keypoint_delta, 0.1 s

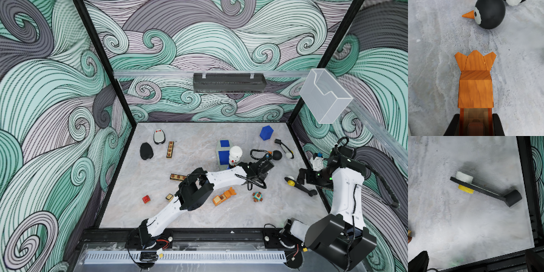R 482 701 331, 6 97 24, 96 0 -26, 95. L 303 800 445, 44 72 54, 77 0 -63, 31. Camera 869, 0 75 66, 100 0 0

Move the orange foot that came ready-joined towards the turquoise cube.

R500500500504500499496500501 L502509503474498527521497487
